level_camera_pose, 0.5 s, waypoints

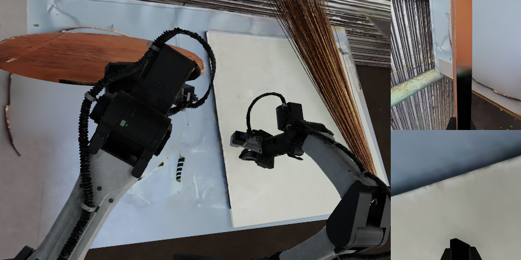R 467 841 247, -28 96 -1, 17 6 98, 15. L 46 532 270, -13 75 65, 13 66 -74, 7. Camera 871, 32 89 33, 94 -34 0
R617710312472596499517506598015 L512633318487575565513566426007

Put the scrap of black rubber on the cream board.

R615709313466594503511501599030 L512633318487575565513566426000
